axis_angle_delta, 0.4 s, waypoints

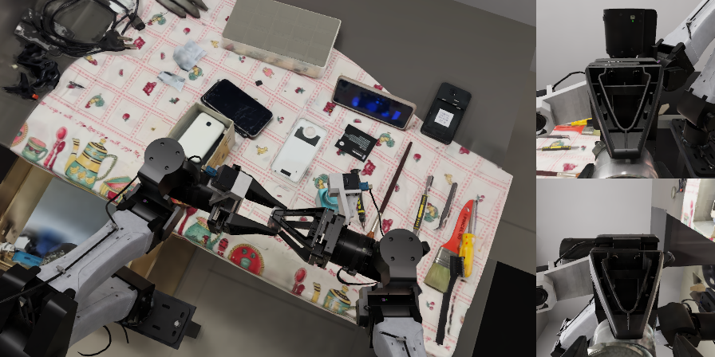R 198 22 237, 0 100 -1, -2 -1 -100, 58. L 198 32 239, 1 -100 -1, -100 -1 2, 39. Camera 1 -38 1026, 31 13 -94, 38 -92 0

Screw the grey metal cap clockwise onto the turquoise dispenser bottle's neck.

right position: 0.1 0.0 0.2; rotation: 0.39 -0.92 0.00 0.2; gripper: 4.5
left position: 0.0 0.0 0.0; rotation: -0.07 -0.80 -0.60 0.1; gripper: 3.5
